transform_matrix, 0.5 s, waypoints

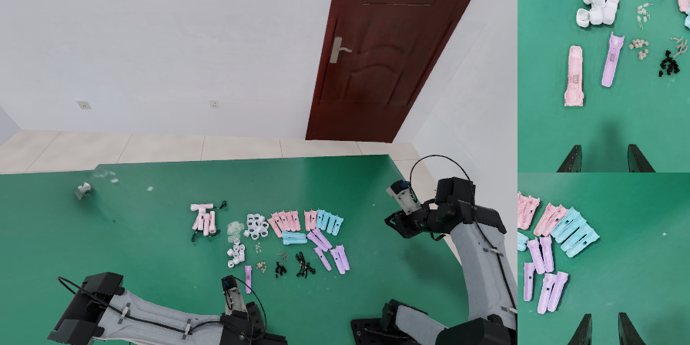R 254 -351 198, 53 19 -83, 35 -94 0, 24. L 53 100 99, 55 -7 -83, 22 -95 23, 39. Camera -93 70 807, 68 -3 -73, -5 -100 0
right matrix: 0.777 0.345 0.527 0.254 0.286 -0.938 0.194 -0.351 0.562 0.000 -0.827 0.198; gripper: 0.024
left matrix: 0.808 0.221 0.546 0.053 0.309 -0.948 -0.074 0.100 0.501 0.229 -0.835 0.099; gripper: 0.039

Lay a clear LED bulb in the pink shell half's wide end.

done
